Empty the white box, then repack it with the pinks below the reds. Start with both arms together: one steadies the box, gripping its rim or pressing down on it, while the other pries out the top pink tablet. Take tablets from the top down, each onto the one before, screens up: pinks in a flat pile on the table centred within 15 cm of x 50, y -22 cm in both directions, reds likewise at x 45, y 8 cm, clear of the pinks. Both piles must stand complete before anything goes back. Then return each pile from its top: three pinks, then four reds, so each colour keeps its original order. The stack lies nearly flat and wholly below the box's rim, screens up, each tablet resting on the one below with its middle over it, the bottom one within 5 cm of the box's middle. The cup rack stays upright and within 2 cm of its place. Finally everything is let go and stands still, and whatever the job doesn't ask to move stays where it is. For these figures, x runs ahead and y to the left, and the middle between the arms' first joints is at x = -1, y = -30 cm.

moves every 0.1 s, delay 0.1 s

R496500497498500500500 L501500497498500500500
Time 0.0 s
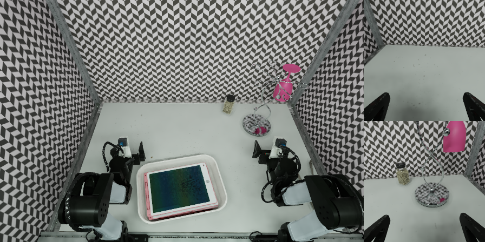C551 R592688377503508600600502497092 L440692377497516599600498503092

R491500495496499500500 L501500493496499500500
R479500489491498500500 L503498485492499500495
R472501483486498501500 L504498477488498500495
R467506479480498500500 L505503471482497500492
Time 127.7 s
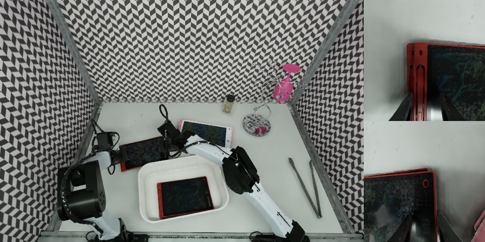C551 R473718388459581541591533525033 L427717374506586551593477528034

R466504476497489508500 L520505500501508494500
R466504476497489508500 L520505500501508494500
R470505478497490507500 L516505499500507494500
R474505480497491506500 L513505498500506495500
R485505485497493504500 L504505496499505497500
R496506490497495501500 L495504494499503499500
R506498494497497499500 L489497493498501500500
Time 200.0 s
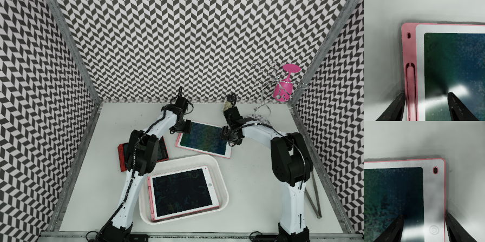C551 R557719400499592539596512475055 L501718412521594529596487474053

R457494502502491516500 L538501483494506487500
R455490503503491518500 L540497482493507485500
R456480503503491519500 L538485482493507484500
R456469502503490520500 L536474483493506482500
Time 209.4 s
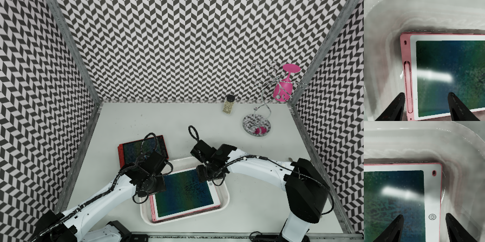C551 R524706344492598520597503523055 L471700330509597524596485524053

R482459518505498505494 L447479512502498513500
R477475522505498505494 L448490515503500512500
R476490523505498504500 L453497516504502510500
R473496526505499505495 L458499520506503508492
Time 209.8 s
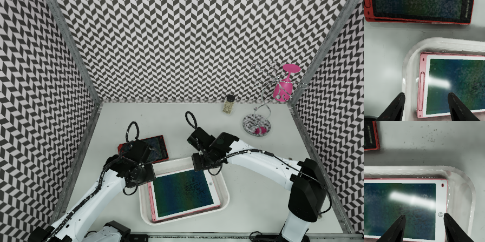C551 R517694351486596526597508524050 L460692337505595530594486530053

R469493530507499508495 L461500524507504507492
R465488535509500510500 L462502525507504506500
R462486537510500511495 L462505526507503505495
R461487536510500511495 L463508526506503505495
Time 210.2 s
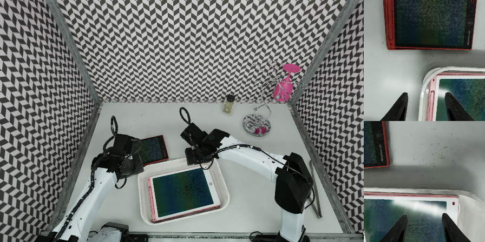C551 R509695359481594530596512523045 L449690346505591540594482529045

R461488536510500511500 L464508526506503504500
R461488536510501512495 L466507527506502504495
R461487538510501512495 L466507528507502503495
R461486537510502512500 L467507528507501503500
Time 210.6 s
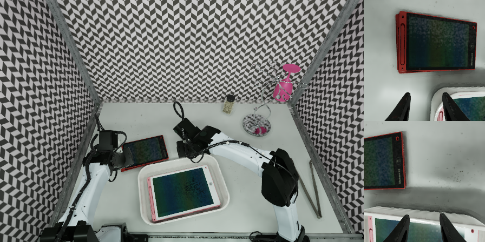C551 R498696369474589537595518524038 L439691356506587548593478528038

R461488538510502512495 L466507529507501503500
R461490537510502511495 L466508530508500503500
R465492533509502510500 L469507528507500503500
R470502529508502506500 L472514525505500505494
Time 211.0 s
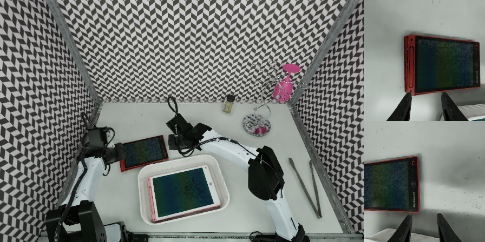C551 R487697380467584544594525525033 L430693365507583556593474527037

R474510525507502502500 L476521521503500507494
R479510520506502501500 L480522516502500508500
R485513513505501498500 L484525508499499509500
R490511507505500497500 L487526501497499509500
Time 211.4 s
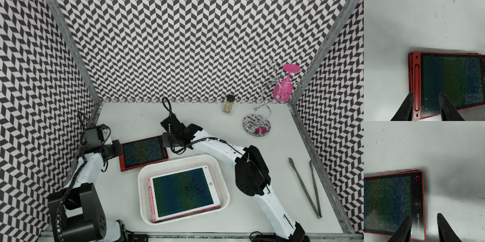C551 R482704387468582548594524523033 L425698373506579561593474525031

R490506505505500498500 L488527497496498509500
R489505502505499498500 L488527495495497509500
R488502502505498498500 L487524494494497509500
R489498502504498499500 L488520494494497509500
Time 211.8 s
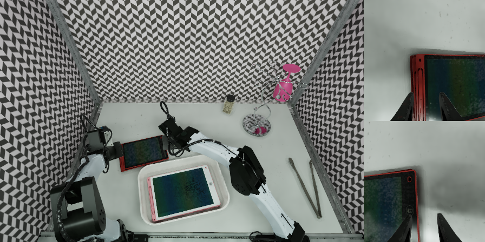C551 R482710388472583549596519522033 L424703374504579561594476524031

R490497502504498499500 L489518493494497508500
R491497501504498499500 L490520492493497508500
R492499500503498499500 L490522491493498508500
R491501500503497498500 L490523490492498508500
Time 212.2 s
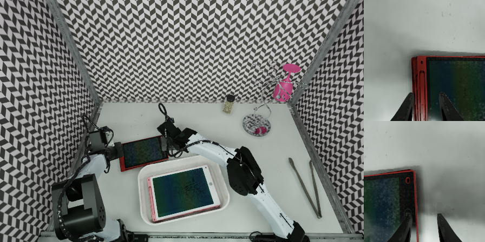C551 R481712389474583550596517522033 L424704375502579562595479524031

R491500500503497499500 L490521489493497507500
R491497500503498499500 L490517490493497507500
R492494499503498500500 L491515490494497506500
R491492499503498501500 L491514490493497506500
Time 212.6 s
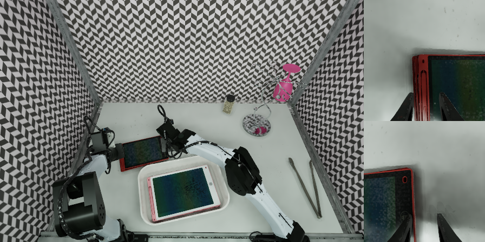C551 R481714389476583550596514523033 L424707375501579561595480524031

R492492499502498501500 L491514490493497506500
R492492499502498501500 L491515489493497506500
R492492499502498501500 L491514489493497506500
R492493499502498501500 L490514489493497505500
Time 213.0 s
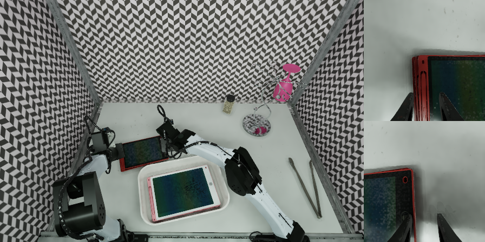C551 R481714389476583551596514523033 L424707375501579561595481524031

R492492499502498501500 L491515489493497505500
R492492499502498501500 L491514489493497505500
R492492499502498501500 L491514489493497505500
R492492499502498501500 L491515489493497505500
R492492499502498501500 L491514489493497505500
R493494499 L491514489493497505500
R495497498 L491515489493497505500
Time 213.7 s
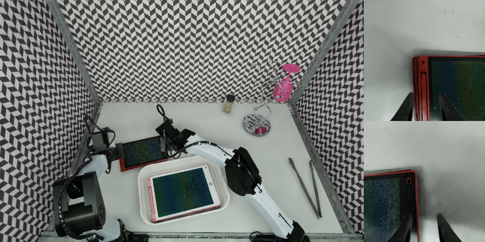C551 R480713389475582551596515523033 L424706376500579561595481524031

L491515489493497505500
L491515489493497505500
L491515488493497505500
L491515488493497505500
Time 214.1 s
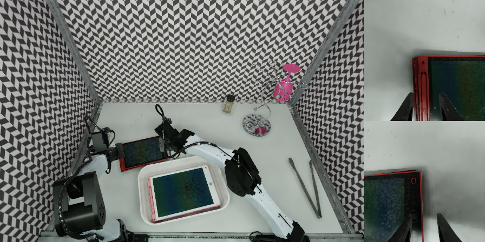C551 R479712388474582552596515524033 L424707376500579561595481524031

L492513489493498505500
L492510491494498504500
L493510492494498504500
L493510492494498504500
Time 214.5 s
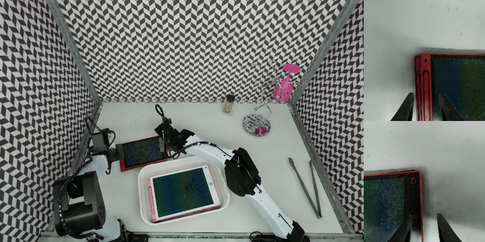C551 R479712388474582552596515524033 L423708375499580560595482525031

L493509492495498504500
L493508492495498504500
L493508492495498504500
L493508492495498504500
R500502500 L493509492495498504500
R500504500 L493511492495498504500
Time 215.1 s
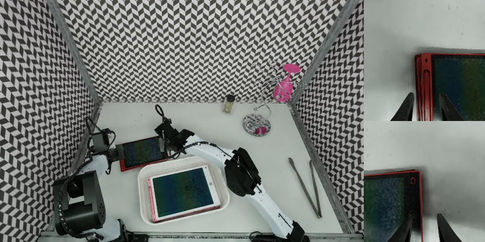C551 R479712388474582552596515524033 L423708375499580560595483525031

R499508500500499499500 L494515491495498503500
R498513500 L495519491495498502500
R496518500 L495522491496498502500
R495520501501499500500 L495522493497498502500
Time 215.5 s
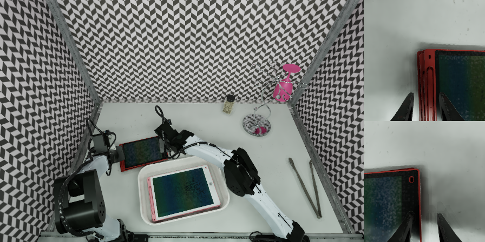C551 R479715388475582551596514525033 L423711373498582558595484526031

R494519501501499500500 L495520495499498503500
R495523499501499498500 L496517497499498503500
R495524497499498497500 L499514499499498502500
R494525494498498497500 L503515497497498502500
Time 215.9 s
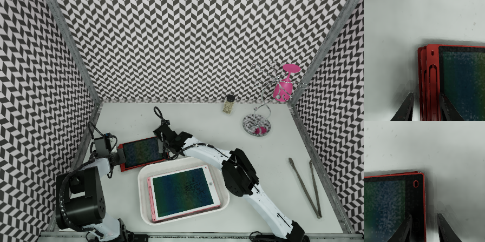C551 R476715390473580554596515526033 L423715373498581559595484526031

R492524491497498497500 L509515495496498501500
R491523488496498497500 L514514494495498500500
R486521484495496498500 L517514494494499498500
R484519481494495500500 L518513494494500496500
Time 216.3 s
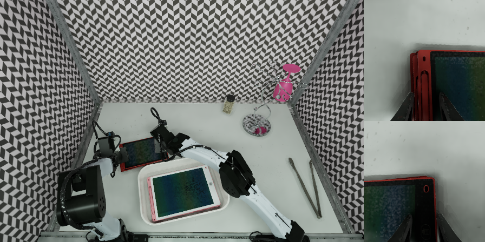C551 R473715391472578557595514527033 L425715376496579562596485525031

R478516477493493504500 L524511495495503493500
R470512472492491507500 L529510495496507490500
R467508469492489510500 L531508495496509487500
R464503467491488513500 L532506495497510485500
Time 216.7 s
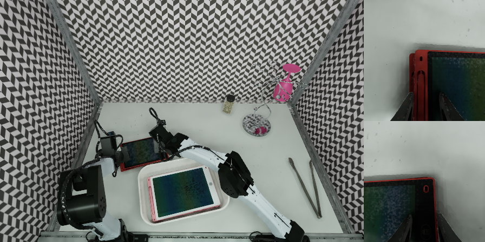C551 R472715391473577557595514527033 L426715376494579562595486527031

R466493468490488515500 L532498495497510482500
R467483469489488517500 L531490494497510480500
R472470472486487519500 L532479496496510478500
R477458474484488520500 L533469498496510478500
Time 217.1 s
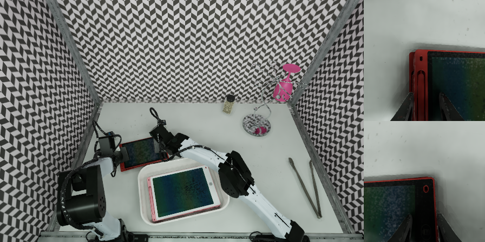C551 R472715391471578556595516527033 L426715375498580560595482527031

R485450478484488521500 L539461504497510479500
R491441482485489521500 L544458508498510480500
R498435487487489520500 L551460509497509483500
R504434490489490519500 L557464508495509485500
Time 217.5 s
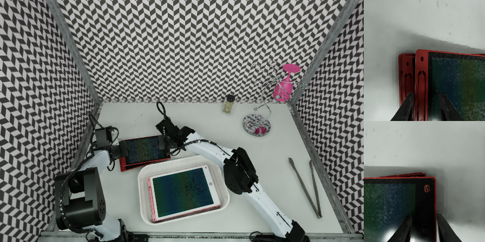C551 R477712390466583544594524526033 L430706378509582557593473525031

R497442488492490518500 L550473503495508487500
R495443486494489517500 L548475502494507488500
R496444484495488515500 L548476502493507489500
R496447484495488514500 L548476504494507490500
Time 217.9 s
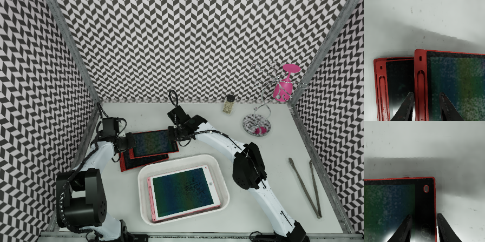C551 R487705394464585538593529522033 L440698381515582555592469522031

R501443482496489515500 L551475501495507491500
R502439477497489516500 L552478494493506492500
R501440465498489515500 L549483480493505493500
R499443456499489516500 L546485470494504494500
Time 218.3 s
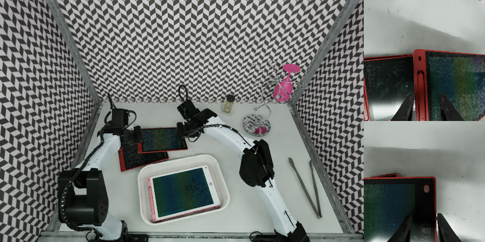C551 R498700394467588533594528519033 L451690383520583552592466518031

R485451460500489517500 L533491471495503494500
R478458458502489518500 L527491465497502494500
R475464457503489518500 L524495461498502495500
R477468454503490516500 L525498459497502495500
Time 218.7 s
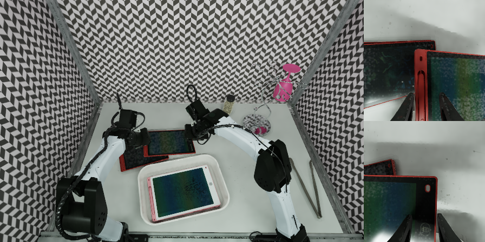C551 R506695384468590530594527519033 L459688376521585549592466518031

R478465454504491517500 L525495458498502495500
R478462456505493518500 L525493459499502495500
R479464459505493517500 L525495462499502495500
R479464459505494517500 L525495461499502495500
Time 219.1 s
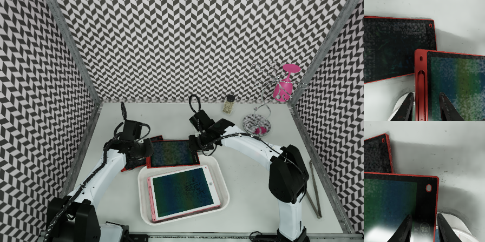C551 R511696371469591527594526521033 L463688363521586547593467518031

R480466459505495517500 L525496460499502494500
R480468461505495517500 L525496462499502494500
R480468460505495517500 L525495461499501493500
R480469460505495518500 L526494462499500493500
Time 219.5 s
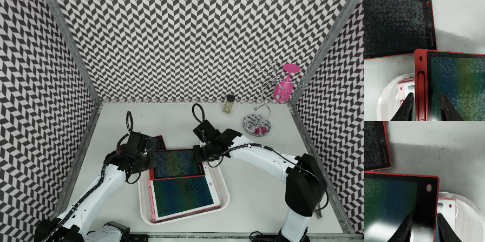C551 R515695358471592527595524522033 L468688350521586546593468518031

R480471462504496518500 L525495465499500493500
R479475462504496518500 L526499465499500493500
R479480462504496518500 L526503465499499493500
R475481470504496518500 L523502474500499492500
